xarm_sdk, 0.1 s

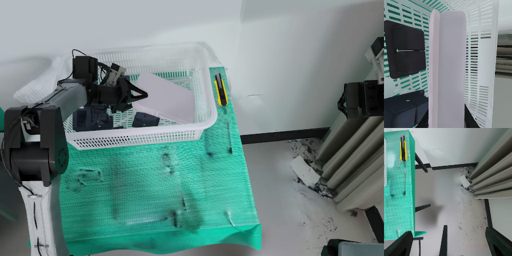R 276 -357 332, 51 -2 -86, -2 -100 1, 92. L 526 141 101, 27 -83 -48, -3 -51 86, 30. Camera -86 29 815, 56 -4 -83, -7 -100 0
right.set_servo_cartesian([276.2, -357.5, 332.3, 179.2, -30.7, -1.0])
right.set_gripper_position(850)
left.set_servo_cartesian([526.2, 141.5, 100.8, 119.3, -9.2, 12.7])
left.set_gripper_position(276)

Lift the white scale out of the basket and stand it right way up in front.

right.set_servo_cartesian([276.2, -357.5, 332.4, 179.2, -30.8, -1.0])
left.set_servo_cartesian([522.7, 136.0, 117.1, 117.3, -8.6, 11.5])
left.set_gripper_position(48)
